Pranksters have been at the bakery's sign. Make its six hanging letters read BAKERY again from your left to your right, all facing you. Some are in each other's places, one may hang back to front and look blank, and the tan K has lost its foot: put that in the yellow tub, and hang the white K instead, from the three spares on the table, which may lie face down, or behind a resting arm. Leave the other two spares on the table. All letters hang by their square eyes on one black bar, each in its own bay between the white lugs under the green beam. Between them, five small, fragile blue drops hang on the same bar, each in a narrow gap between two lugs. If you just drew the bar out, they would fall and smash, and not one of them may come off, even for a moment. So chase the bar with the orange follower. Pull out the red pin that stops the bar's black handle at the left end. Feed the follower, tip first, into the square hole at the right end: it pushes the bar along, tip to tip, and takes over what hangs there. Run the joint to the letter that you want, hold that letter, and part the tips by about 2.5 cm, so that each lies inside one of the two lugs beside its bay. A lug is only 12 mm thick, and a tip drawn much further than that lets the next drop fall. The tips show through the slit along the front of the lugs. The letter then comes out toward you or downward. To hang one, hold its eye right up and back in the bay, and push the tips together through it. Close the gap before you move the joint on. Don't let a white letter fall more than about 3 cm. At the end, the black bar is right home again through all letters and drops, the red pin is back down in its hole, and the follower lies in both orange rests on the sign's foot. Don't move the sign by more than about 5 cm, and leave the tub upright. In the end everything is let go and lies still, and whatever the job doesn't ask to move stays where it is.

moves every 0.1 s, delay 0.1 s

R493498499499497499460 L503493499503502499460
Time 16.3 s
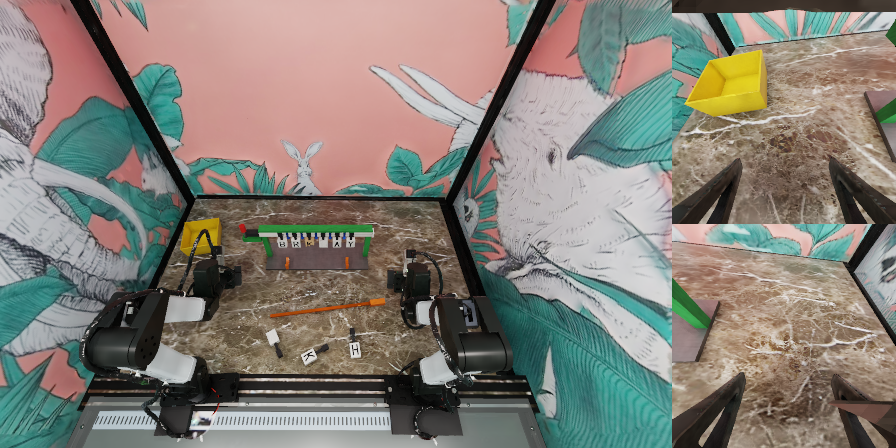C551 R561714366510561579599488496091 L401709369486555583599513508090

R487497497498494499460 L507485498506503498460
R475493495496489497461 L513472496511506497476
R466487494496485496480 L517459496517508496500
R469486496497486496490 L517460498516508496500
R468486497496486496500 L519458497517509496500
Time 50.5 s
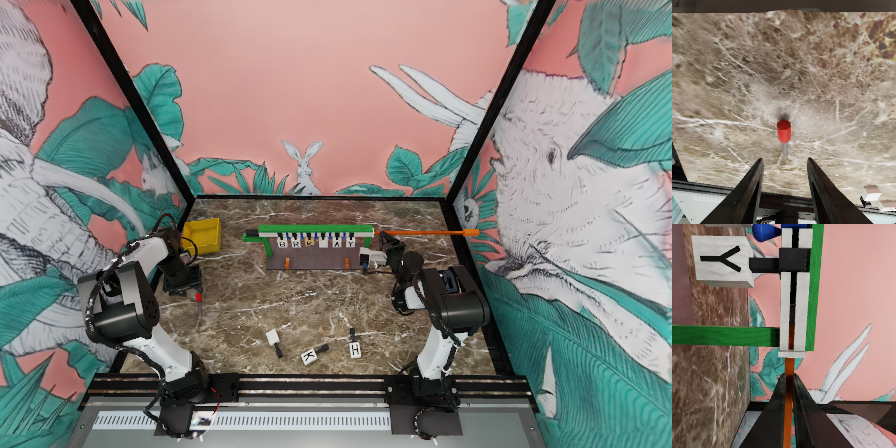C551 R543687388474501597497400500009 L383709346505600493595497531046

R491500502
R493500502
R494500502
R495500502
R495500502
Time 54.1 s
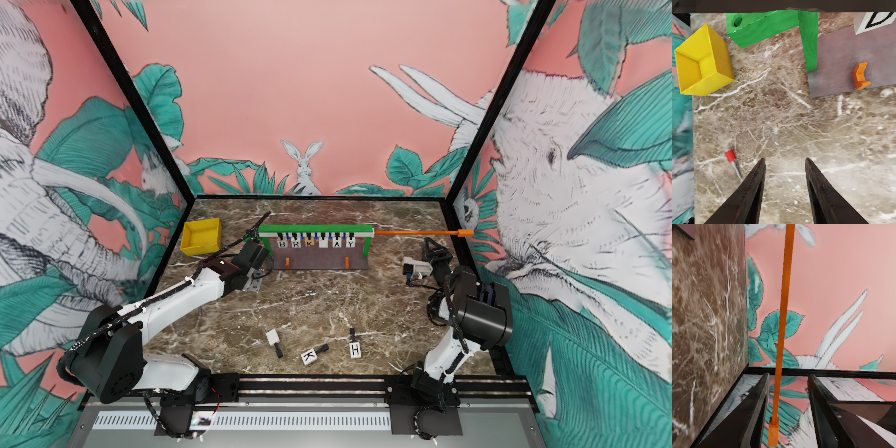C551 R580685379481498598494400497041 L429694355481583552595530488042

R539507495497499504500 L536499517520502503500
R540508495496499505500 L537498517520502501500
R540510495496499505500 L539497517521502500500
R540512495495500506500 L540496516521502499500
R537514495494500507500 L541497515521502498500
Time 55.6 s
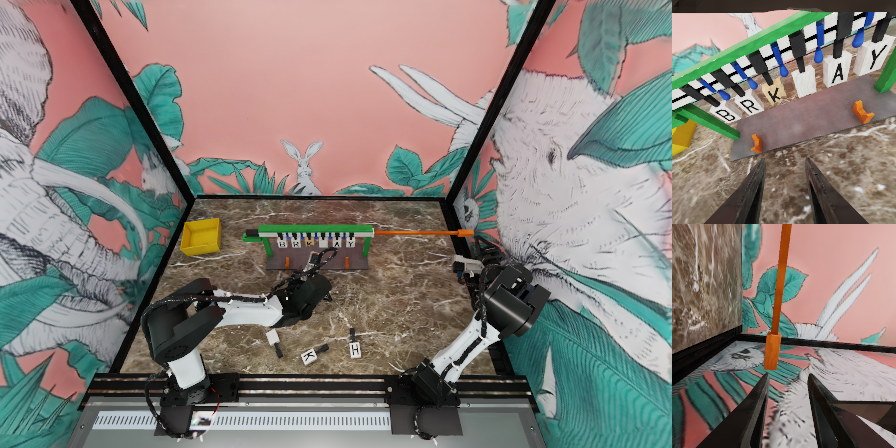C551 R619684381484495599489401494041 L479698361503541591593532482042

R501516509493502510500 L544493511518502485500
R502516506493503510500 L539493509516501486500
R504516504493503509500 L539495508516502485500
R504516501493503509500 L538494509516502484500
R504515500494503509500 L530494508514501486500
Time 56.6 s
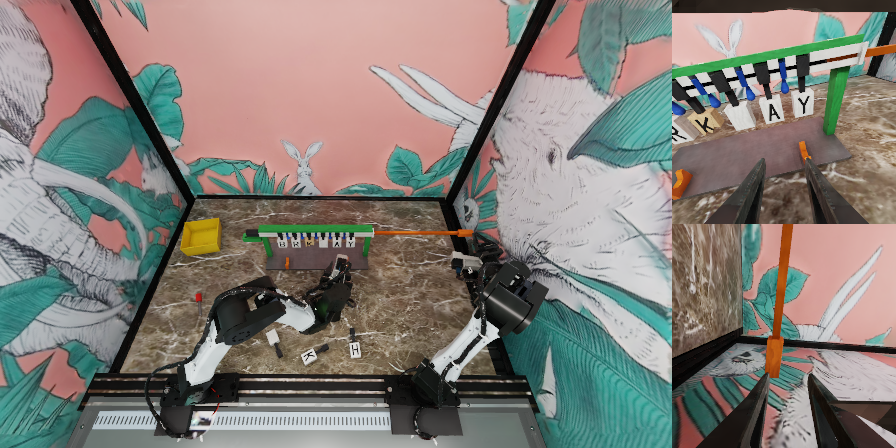C551 R619685384484496599491401495041 L501700368514517598598514483042

R503514500494502509500 L497500514504496496500
R503514500494502509500 L498501515504496496500
R503514500494502509500 L496501514503496496500
R502515500494502509500 L496502513503496496500
R502515500494502509500 L497502510503497497500
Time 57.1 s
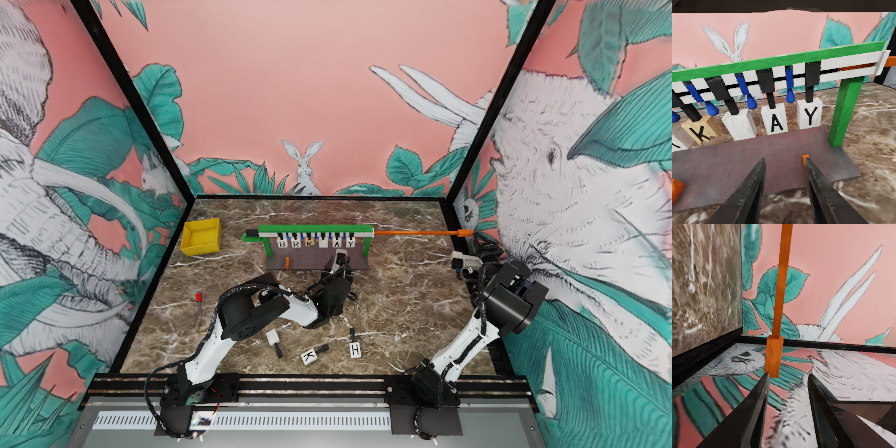C551 R619685384484496599491401495041 L501700373511514598598512487042

R502513500495502508500 L497503510502497497500
R502511499495502507500 L497504511502496497500
R502511499495502506500 L497503510502497497500
R502510499496502506500 L497505507502497498500
R502510499496502506500 L496507504
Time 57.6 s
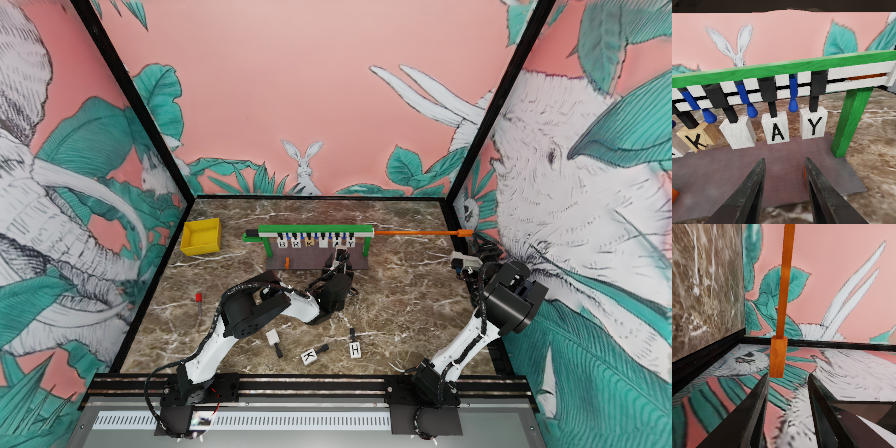C551 R619686384484497599493400496041 L501699376510512599599510489042

R502509499496502505500 L497507503
R502509499496502505500 L497505503
R502509499496502505500 L497504503
R502509499496502505500 L497503503
R502509499496502505500 L498501503
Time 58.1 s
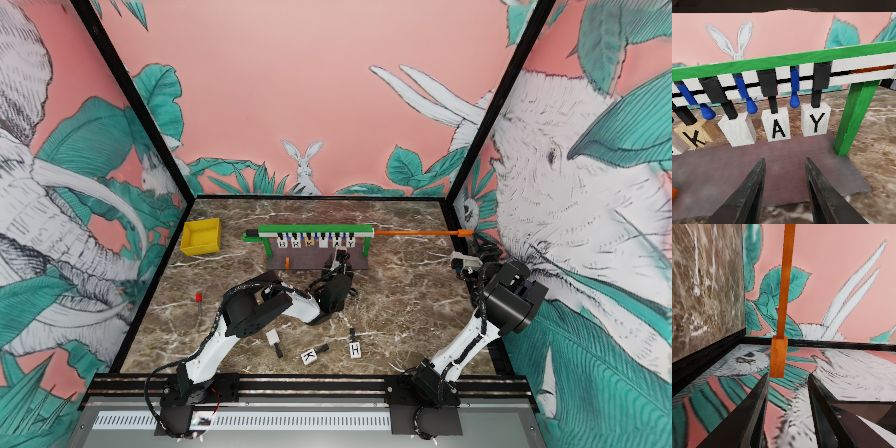C551 R619686384484498599494400497041 L501700376509513599599511490042

R501508499497502505500 L498501502
R501506499498502504500 L498501502
R500505499498501503500 L498501502
R499505499498500502500 L498501502
R498504499 L498501502
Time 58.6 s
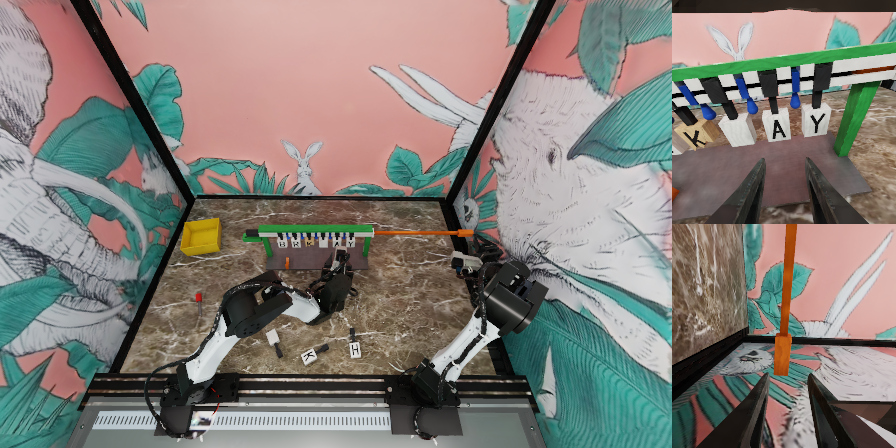C551 R620688384486499599496400499041 L501700376509512599599510490042

R498503499 L498501502
R498502499 L498500502
R498502499 L498500502
R498501499 L498501502
R498501499 L499500501
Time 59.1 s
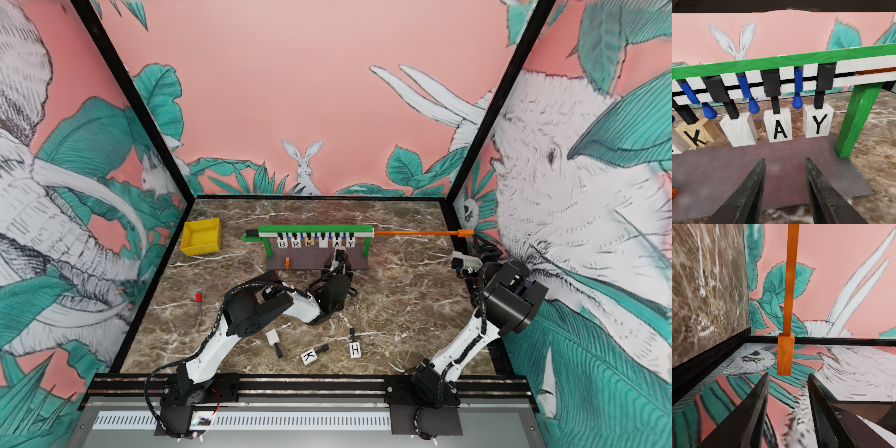C551 R620688384486500599498400500041 L501701377508512599599509491042

R498501499
R498501499
R498501499
R498501499
R498501499
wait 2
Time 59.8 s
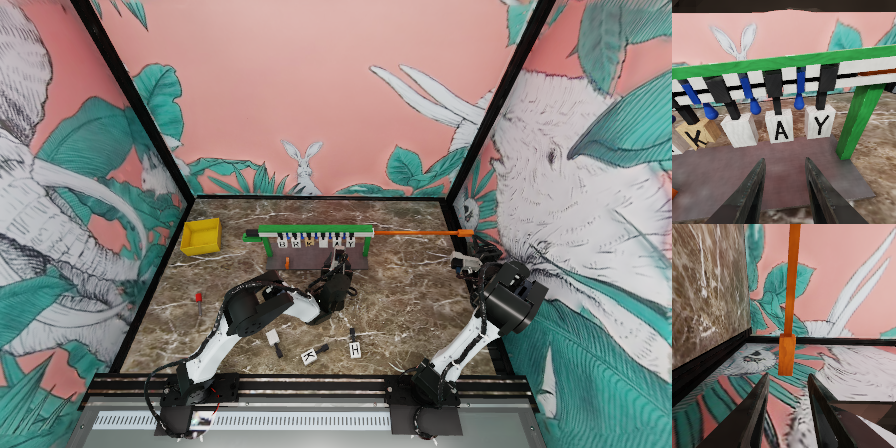C551 R619689384486501599498400500041 L500700377508511599599509491042

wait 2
R500499505
R500500511
R500501517
R503501519
R506502518
R507503512
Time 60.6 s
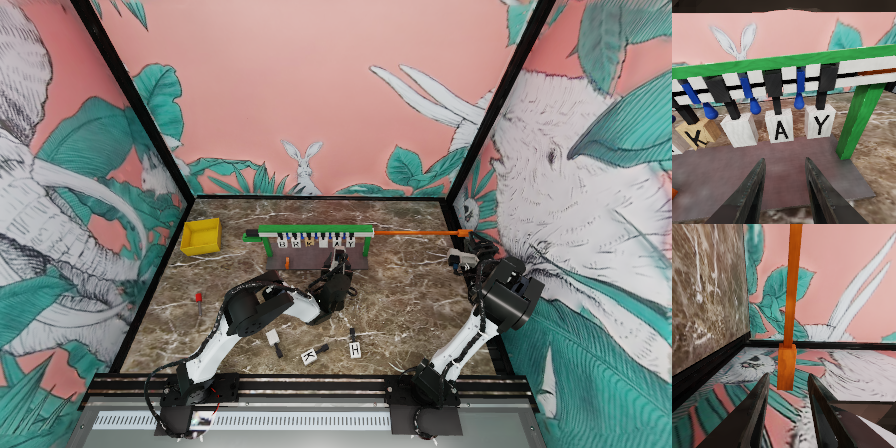C551 R617689388484500599498400500041 L500701377508511599599509491042

R506502510
R505501510
R504501512
R504501511
R505501510
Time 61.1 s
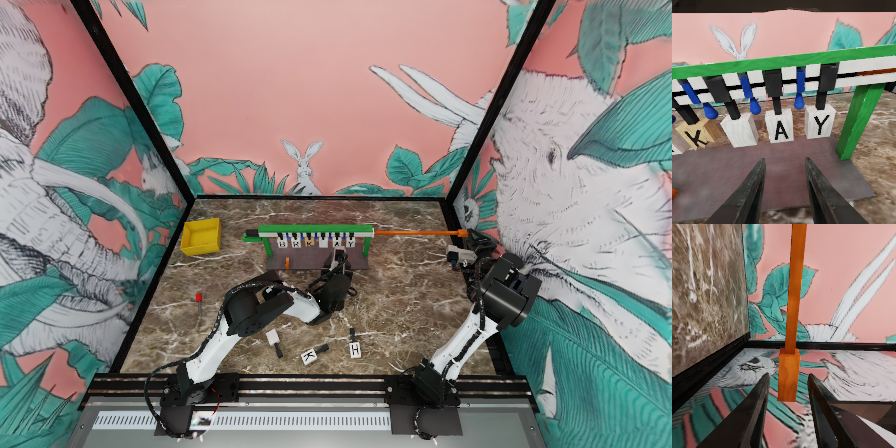C551 R617689391485501599498400500041 L500701377508511599599509491042

R505501510
R506501508
R505501506
R505501504
R505501504
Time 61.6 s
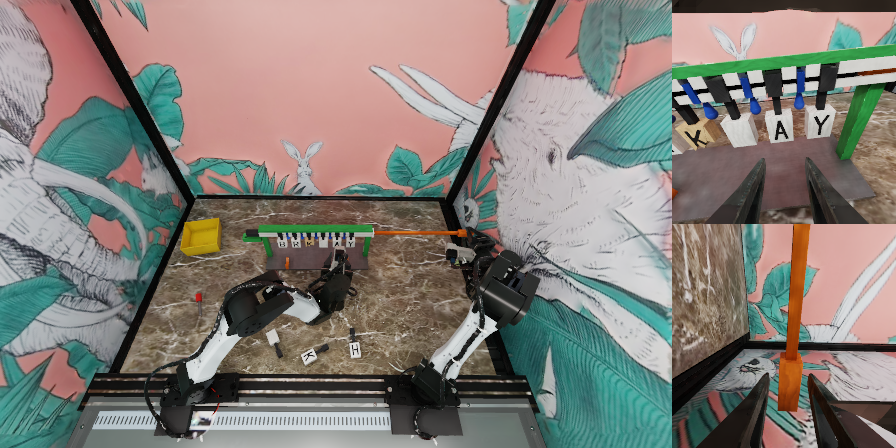C551 R617689393485501599498400501041 L500701377508511599599509491042

R505500504
R505500504
R505500504
R505500504
R505500504
R504500503
R502501501
R501500500
hold
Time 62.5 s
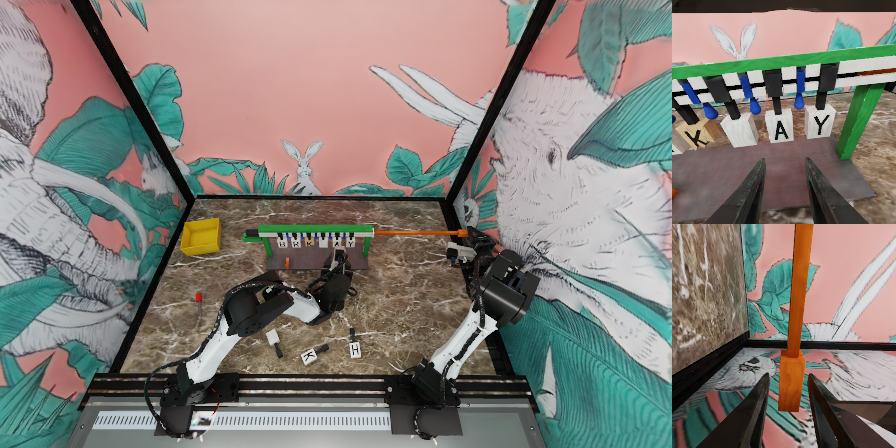C551 R618690394486501599498400500041 L500701377508511599599509491042

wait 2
R500500500500500500495
R500500500500500500495
R500500500500500500494
R500500500500500500494
R500500500500500500494
R500500500500500500494
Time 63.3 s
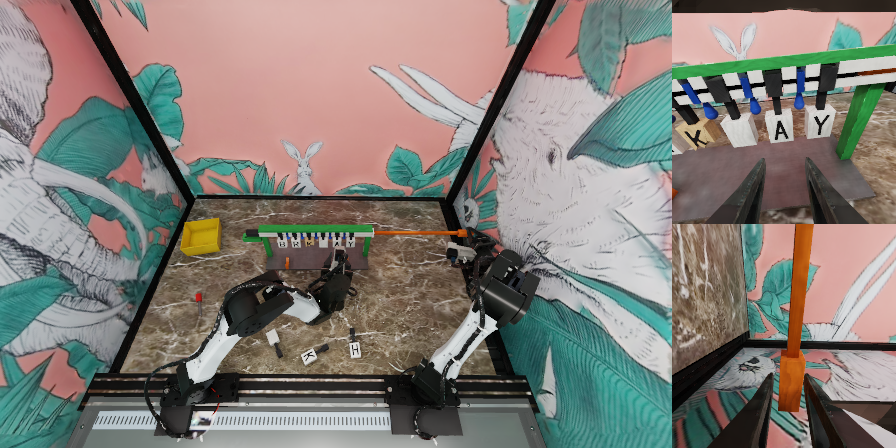C551 R618690394486501599498400500032 L500701377508511599599509491042

R500500500500500500494
R500500500500500500494
R500500500500500500494
R500500500500500500494
R500500500500500500494
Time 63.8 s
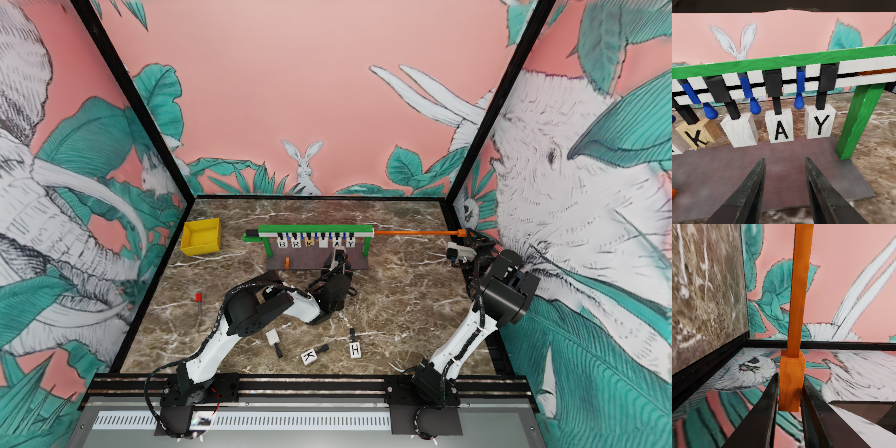C551 R618690394486501599498400500021 L500701377508511599599509491042

R500500500500500500494
R500500500500500500494
R500500500500500500495
R500500500500500500495
R500500500500500500507
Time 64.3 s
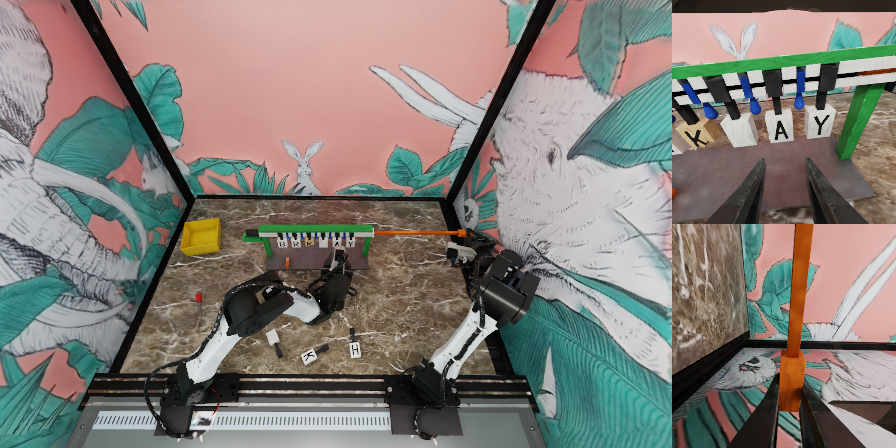C551 R618690394486501599498400500018 L500701377508511599599509491042

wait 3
R500496497501501499500
R500493495502501498500
R500491493503501497500
R500490492503501497500
R499490492503501497500
R498490494503500497500
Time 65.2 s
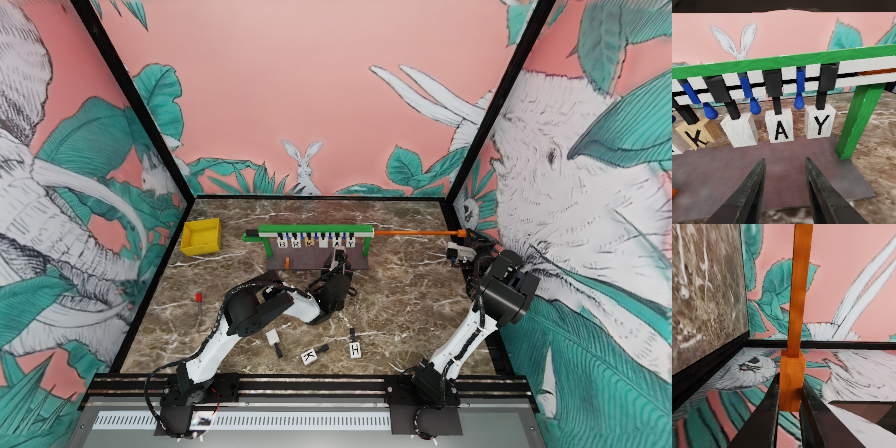C551 R618690393486500599498400500018 L500701377508511599599509491042

R497490494503500497500
R497490494503500497500
R497490494503500497500
R497490495503500497500
R497490495502500497500
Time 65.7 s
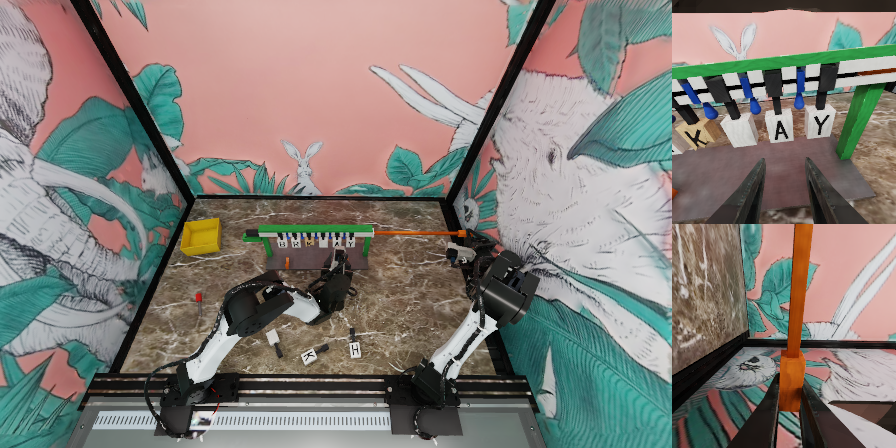C551 R618690393487500599499400500018 L500701377508511599599509491042

R498490495502500497500
R498490494502500497500
R498490494502500497500
R498490495502500497500
R497490495502500497500
R497490495502500497500
R498490495502500497500
R498490494502500497500
R498490494502500497500
R498490495502500497500
R497490495502500497500
R497490495502500497500
R498490495502500497500
R498490494502500497500
R498490494502500497500
R498490495502500497500
R498490495502500497500
R497490495502500497500
R499490495502500497500
R500490495503500497500
R500490495503500497500
R499490495503500497500
R499490495503500496500
R499490495503500496500
R499490495502500497500
R499490495502500497500
R499490495502500497500
R499490495503500497500
R499490495503500497500
R499490495503500497500
R499490495503500496500
R499490495503500496500
R499490495502500497500
R499490495502500497500
R499490495502500497500
R499490496502500497500
R499490496502500497500
R499490496502500497500
R499490496502500497500
R499490496502500497500
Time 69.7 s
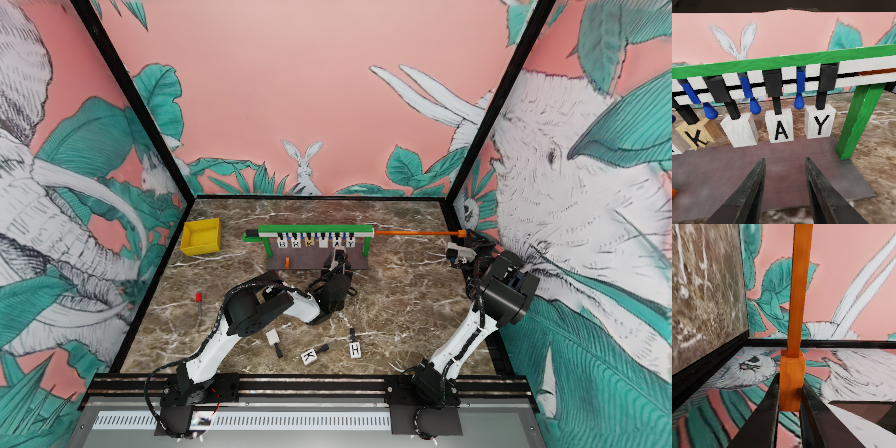C551 R618690393487500599499400500018 L500701377508511599599509491042

R499491496502499497500
R500492497502499497500
R500495498
R500497498
R500498498
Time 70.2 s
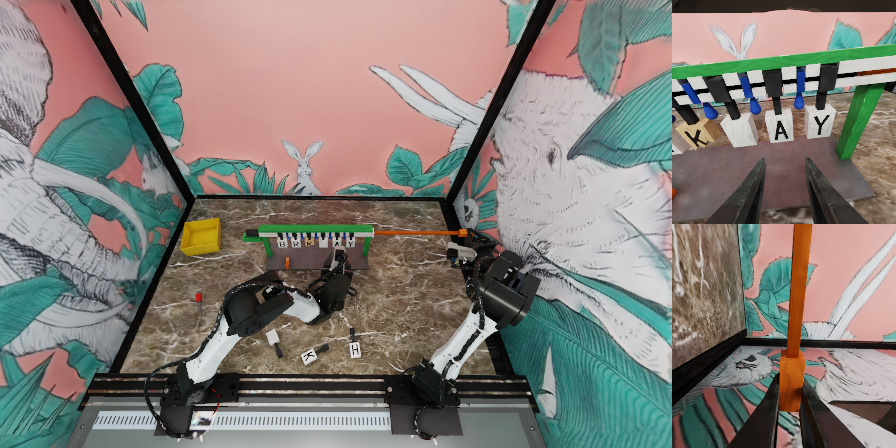C551 R618688392488499599497400499018 L500701377508511599599509491042

R497498499
R495498499
R493498499501498499500
R490497499
R488497500501497499500
R486496500501496499500
R489496501501497499500
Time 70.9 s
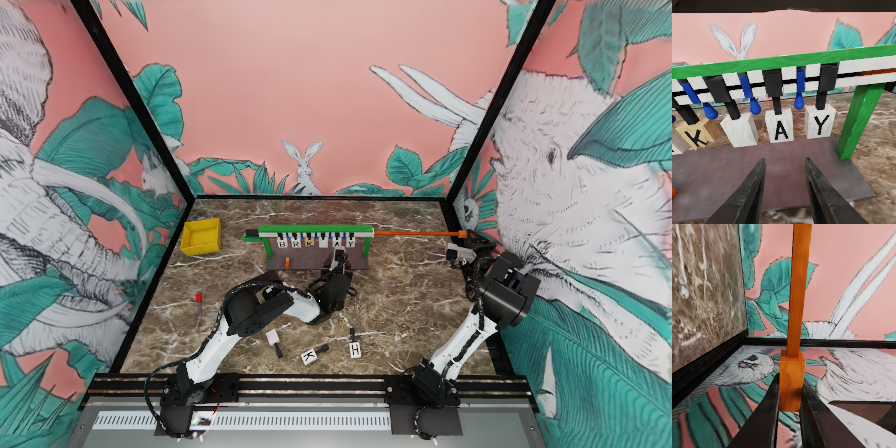C551 R618688391488500599498400500018 L500701377508511599599509491042

R487496502501496499500
R485497502501496499500
R484498502501495499500
R483498502501495499500
R481498503501495499500
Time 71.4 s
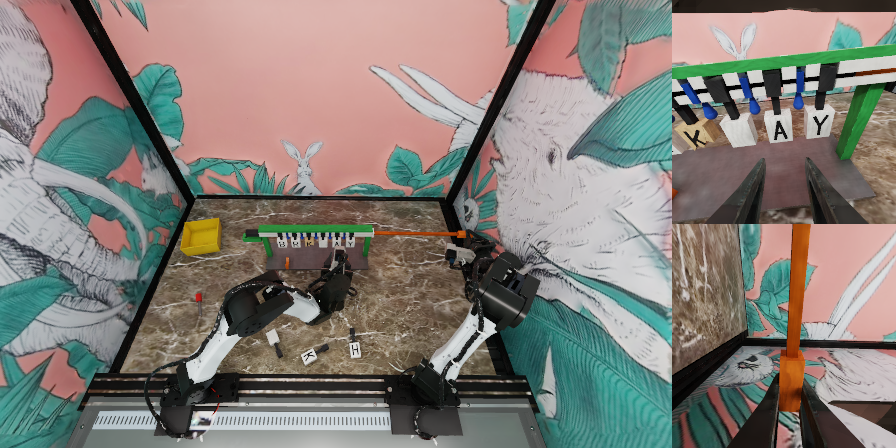C551 R617688391488500599497400500018 L500701377508511599599509491042

R479498503501494499500
R478497504501494499500
R477497503501493499500
R478497503501493499500
R477498503501493500500
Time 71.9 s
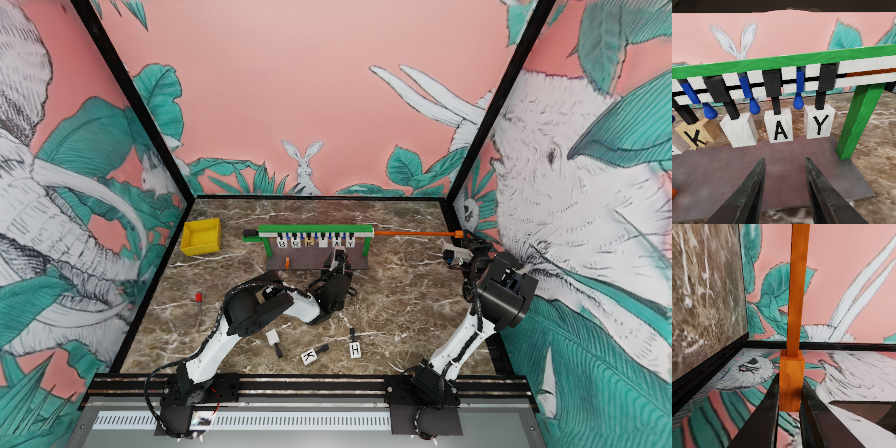C551 R614688391488500599498400500018 L500701377508511599599509491042

R477498503500493500500
R477499502500493500500
R477498502501493500500
R476499502500493500500
R477500502500493500500
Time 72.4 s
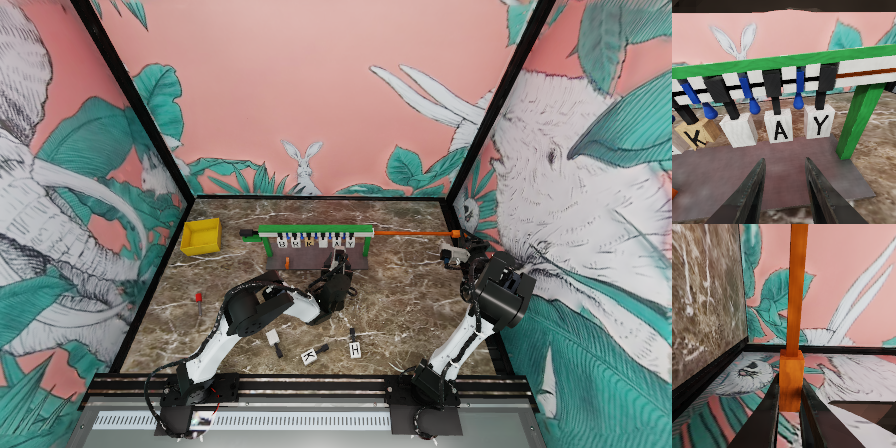C551 R611688391486500599498400500018 L500701377508511599599509491042

R476499502500492500500
R476499502500492500500
R477500502500492500500
R476500502500492500500
R475501502500492500500
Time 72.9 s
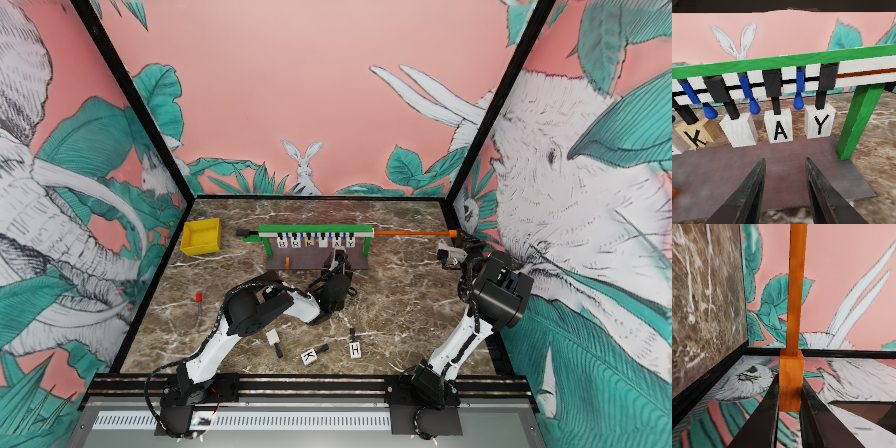C551 R608687391484500599498400500018 L500701377508511599599509491042

R476501501500492501500
R475500501500492501500
R475500501500492500500
R476499501500492500500
R475500502500492500500
